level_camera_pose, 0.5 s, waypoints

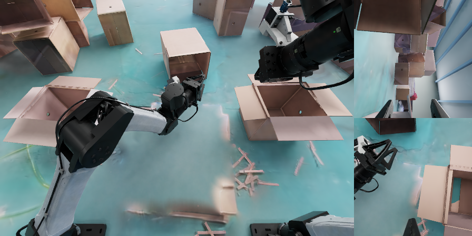R 203 259 307, -16 84 51, 98 8 17, 0. L 93 417 467, 62 -4 79, -8 -100 1, 47. Camera 554, -1 82 57, 100 2 0
R551565327484584551598508517000 L523604367562496579492400501047

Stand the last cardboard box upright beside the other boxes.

R551565327484584551598508517001 L497601396544503590501400502041
